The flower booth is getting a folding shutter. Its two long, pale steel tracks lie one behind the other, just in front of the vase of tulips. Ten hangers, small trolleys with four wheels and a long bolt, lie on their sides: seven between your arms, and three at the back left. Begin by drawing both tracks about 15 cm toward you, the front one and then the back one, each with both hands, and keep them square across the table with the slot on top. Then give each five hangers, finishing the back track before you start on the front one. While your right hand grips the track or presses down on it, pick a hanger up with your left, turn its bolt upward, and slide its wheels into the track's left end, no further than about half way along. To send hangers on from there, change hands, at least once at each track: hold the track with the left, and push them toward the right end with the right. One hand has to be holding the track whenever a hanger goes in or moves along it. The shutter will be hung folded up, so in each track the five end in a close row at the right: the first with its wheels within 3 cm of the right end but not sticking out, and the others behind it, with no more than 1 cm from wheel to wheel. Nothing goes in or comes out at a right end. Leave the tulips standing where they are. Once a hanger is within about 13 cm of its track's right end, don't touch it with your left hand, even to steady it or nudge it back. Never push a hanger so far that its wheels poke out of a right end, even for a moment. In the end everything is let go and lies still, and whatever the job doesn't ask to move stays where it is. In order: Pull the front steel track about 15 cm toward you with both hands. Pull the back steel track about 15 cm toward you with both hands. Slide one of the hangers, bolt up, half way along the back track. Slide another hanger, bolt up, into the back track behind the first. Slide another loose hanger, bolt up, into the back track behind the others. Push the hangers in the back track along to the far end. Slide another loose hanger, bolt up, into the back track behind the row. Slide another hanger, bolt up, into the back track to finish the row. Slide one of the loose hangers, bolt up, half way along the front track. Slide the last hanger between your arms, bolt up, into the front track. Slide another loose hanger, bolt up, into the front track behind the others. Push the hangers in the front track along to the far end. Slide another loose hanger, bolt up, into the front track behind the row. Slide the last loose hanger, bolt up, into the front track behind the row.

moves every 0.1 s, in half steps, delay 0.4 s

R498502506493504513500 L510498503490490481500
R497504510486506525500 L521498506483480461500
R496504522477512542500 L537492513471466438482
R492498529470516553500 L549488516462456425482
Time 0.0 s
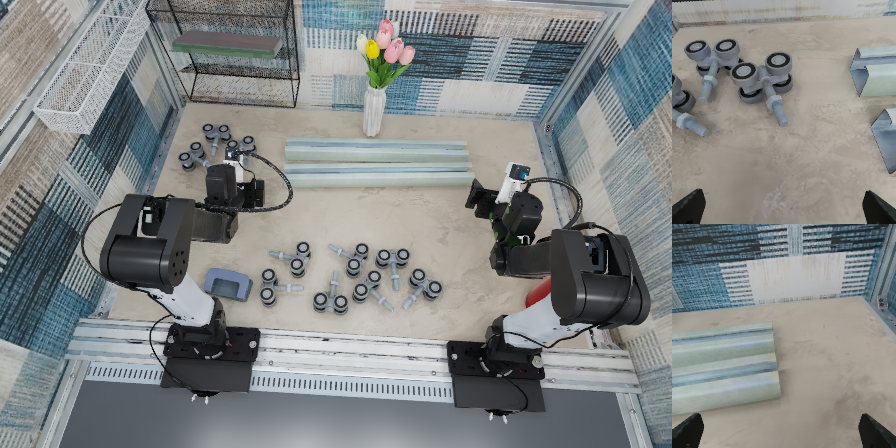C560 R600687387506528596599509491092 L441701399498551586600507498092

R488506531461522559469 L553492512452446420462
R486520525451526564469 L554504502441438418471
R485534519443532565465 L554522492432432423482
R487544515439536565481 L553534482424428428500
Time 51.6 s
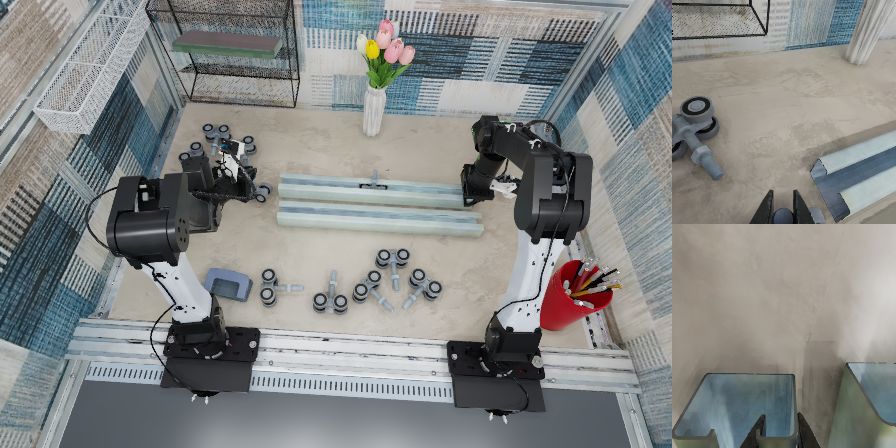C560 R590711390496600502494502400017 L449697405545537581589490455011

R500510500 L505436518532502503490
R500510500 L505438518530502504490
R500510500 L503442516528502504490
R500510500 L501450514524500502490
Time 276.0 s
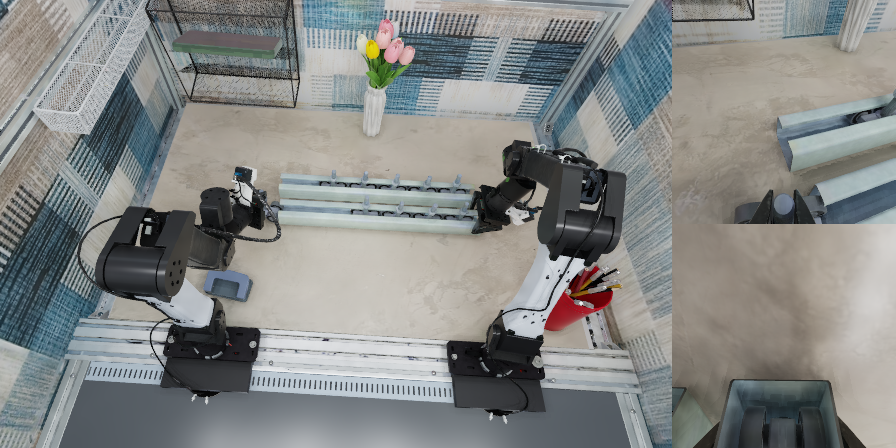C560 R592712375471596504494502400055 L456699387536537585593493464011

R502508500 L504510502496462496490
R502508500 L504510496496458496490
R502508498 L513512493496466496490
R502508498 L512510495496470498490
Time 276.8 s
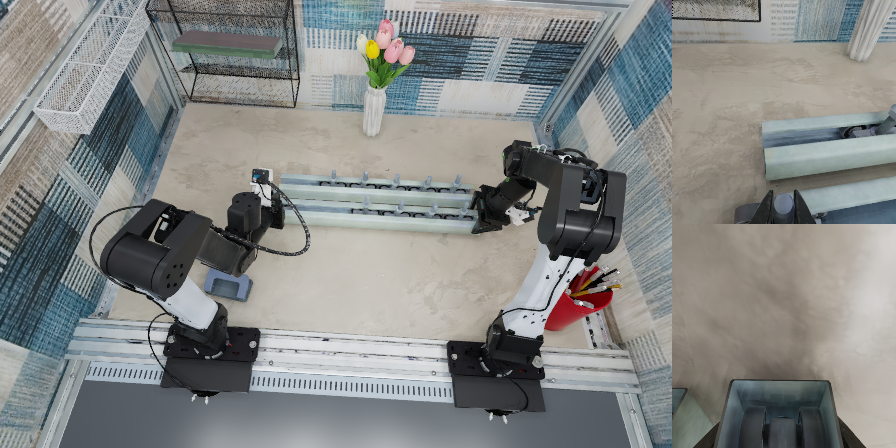C560 R592712375470595504494502400055 L465699387523537590597492478011

R502508498 L536502493494498502490
R502508498 L537502491494500502490
R502508498 L520502494494496502490
R502508498 L510502497
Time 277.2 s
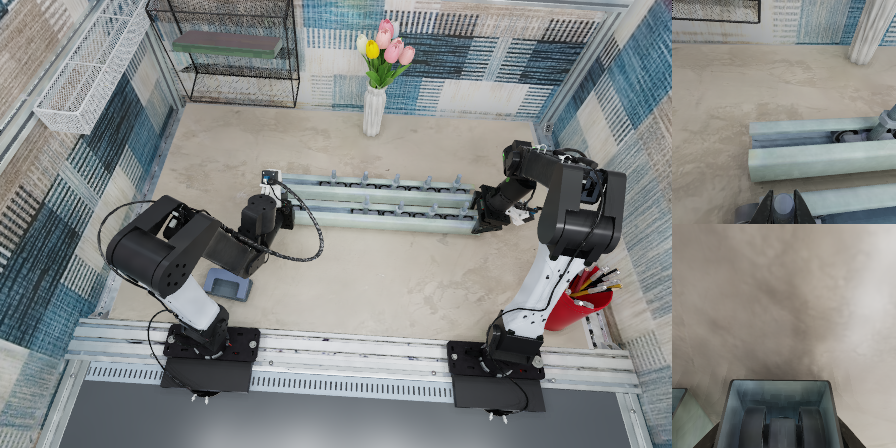C560 R592712375470595504494502400055 L470698387520536591598493482011

R502508498 L504504498
R502508498 L502502498
R502508498 L500502498
R502508500 L502502498
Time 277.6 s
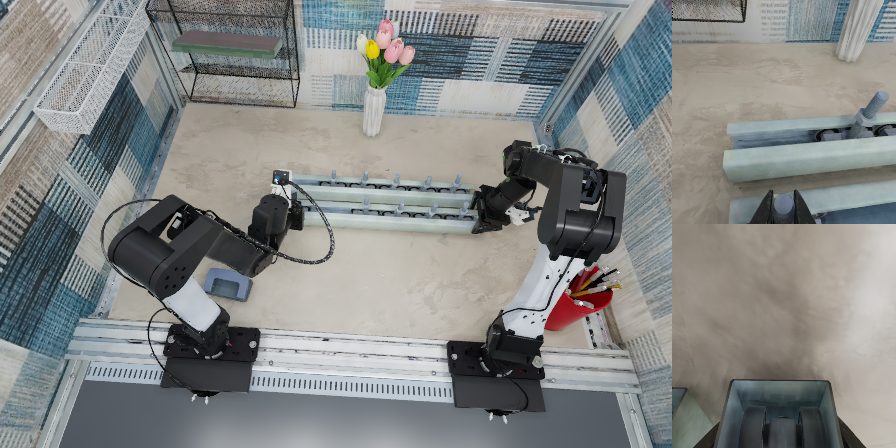C560 R592712375470595504494502400055 L475698386520538591598494481011

R502508498
R502508498
R502508498
R502508498
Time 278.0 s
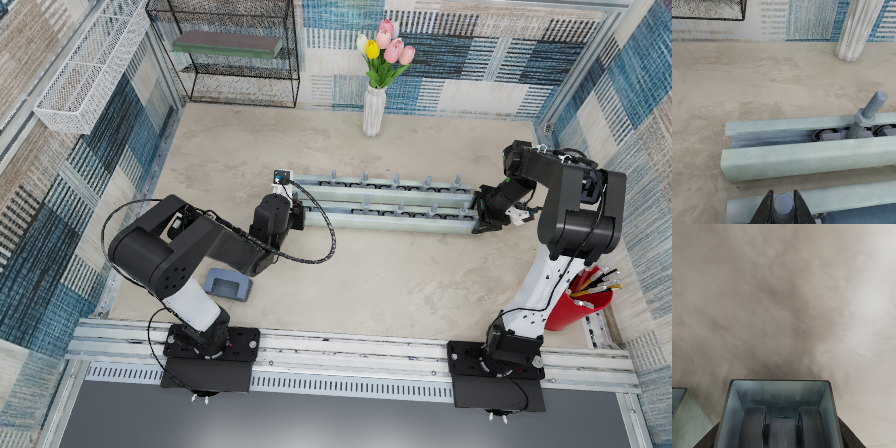C560 R592712375470595504494502400055 L476698386520538590598494481011

R502508498
R502508498 L520498496500500496490
R502508498 L540496497502500494490
R502508498 L572494496502500494490
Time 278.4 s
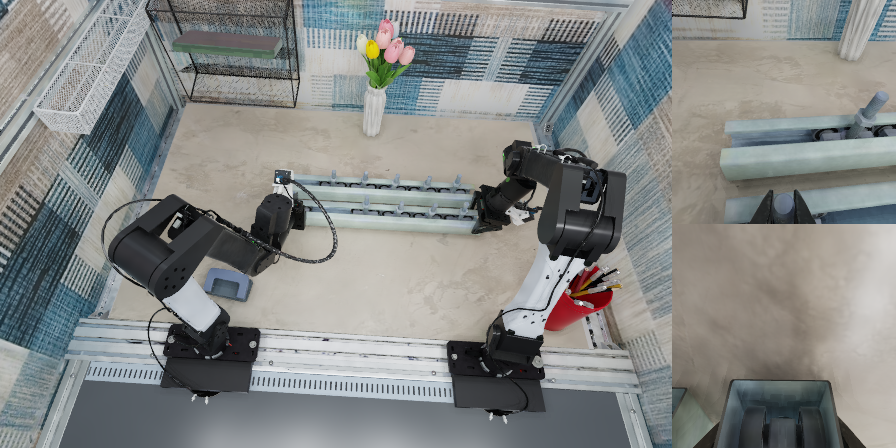C560 R592712375470595504494502400055 L476698386519539590598493482011

R502508500 L596492500503498492490
R502508500 L606494502503498492490
R502508500 L599494504503496492490
R502508500 L569498507502494496490
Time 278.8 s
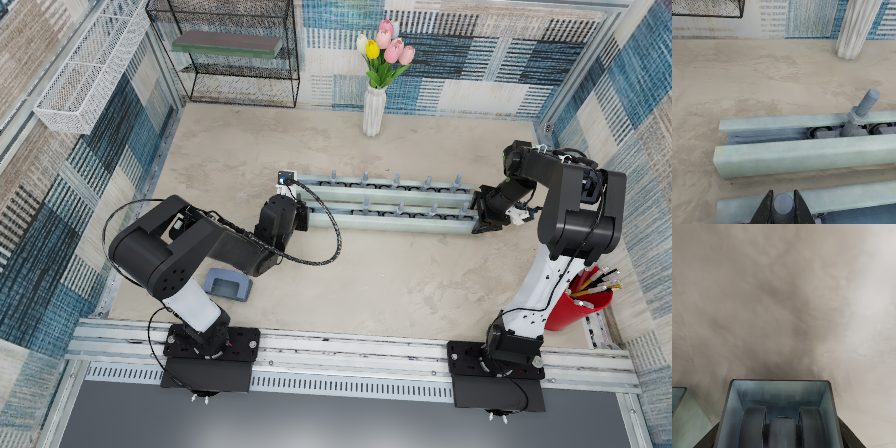C560 R592712375470595504495503400055 L479698385518539590598494483011

R502508500 L543498509502492500490
R502508500 L517500511504490502490
R502508500 L507502510504492502490
R502508500 L505502510504496498490
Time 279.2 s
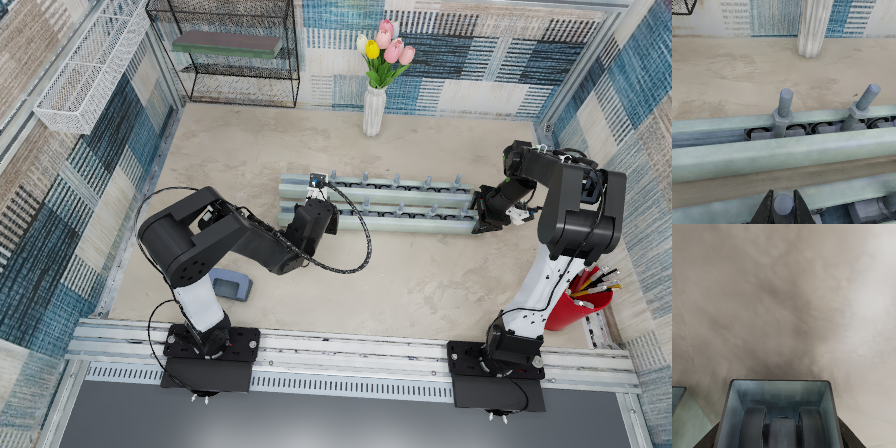C560 R592712375470595504495503400055 L497698383524539589597492478011

R502508500 L505498510
R502508500 L505498510
R502508500 L507498510
R502508500 L507498510
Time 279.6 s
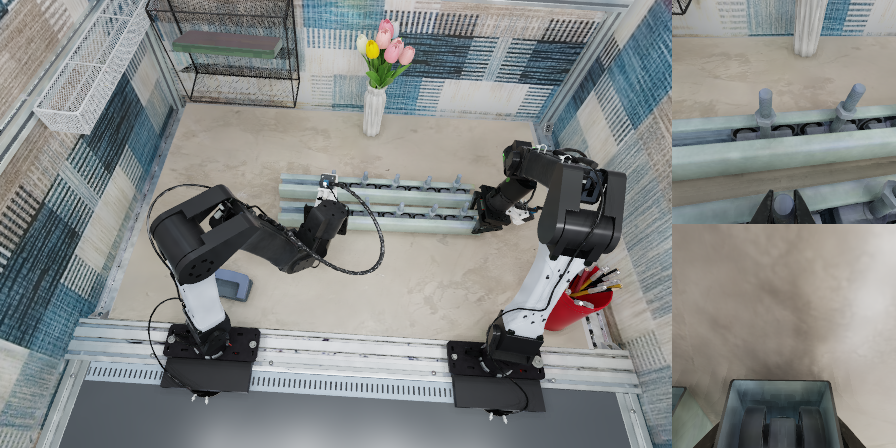C560 R592712375470595504495503400055 L500698383520540589598494480011

R502508500 L507498510
R502508500 L505498508
R502508500 L504498506
R502508500 L504498506
R502508500 L506498506502500496514
R502508500 L504498506502500496510
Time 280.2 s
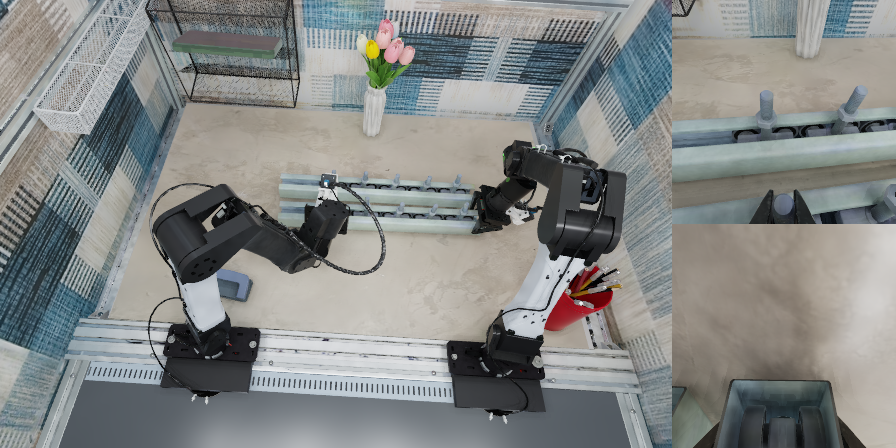C560 R592712375470595504495503400055 L501698384519539590598495481011

R502506500498502496514 L502486498502498496524
R502506500 L486496481494498506514
R502494500500502496514 L477478458493498513509
R502470504 L465452443493496515500
R500438504 L458434425491496515500
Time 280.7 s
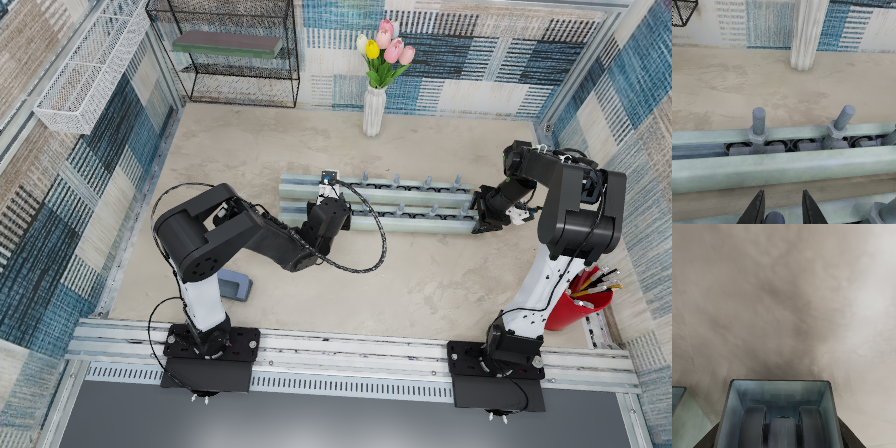C560 R592712375470595504495503400057 L503695385521535591598489481025

R498412504 L445442416488492521500
R499386508506500498500 L440474422484492529500
R499374508508500497500 L443494434483492535500
R498374500 L448524456483492537500
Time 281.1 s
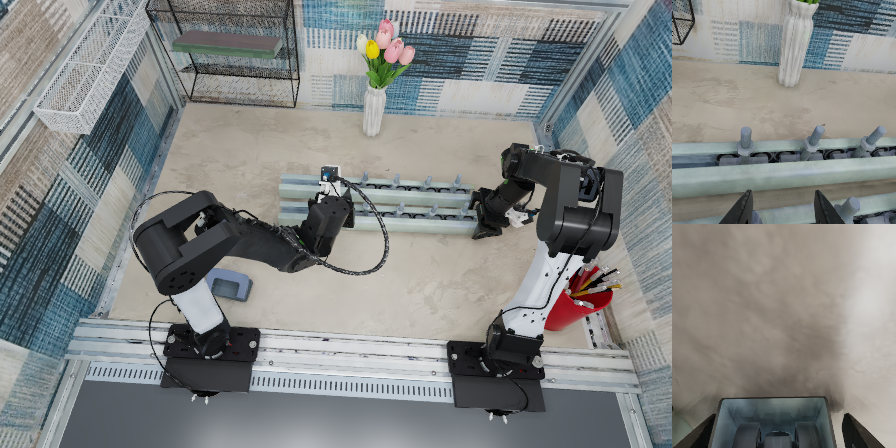C560 R593714374471596501495499400071 L505683381526530592596483479036

R495380488 L454540472485492537500
R495396484 L457550483487492535500
R495410482 L461546489488494531500
R495432482 L463538491492494527500
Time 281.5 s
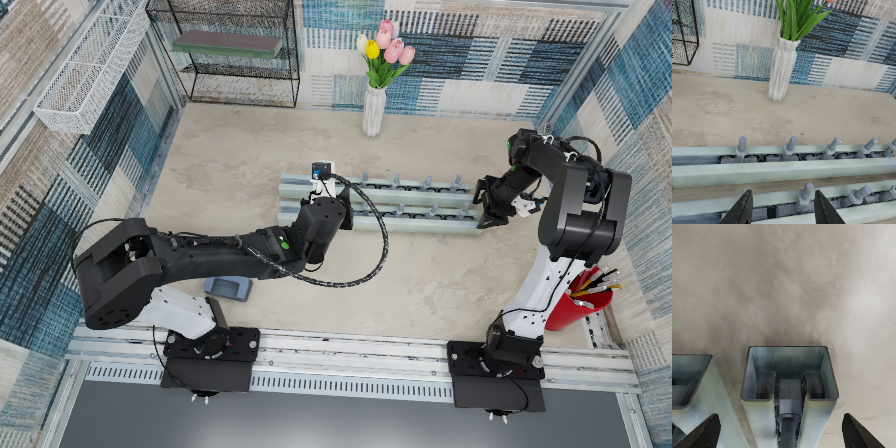C560 R593705376471596503494501400071 L503668370528528592595478477036

R495448486 L467534493494494525500
R497458490 L467530493494496525500
R498460494506500498500 L467532493494496525500
R498460498508500497500 L471530494494496523500
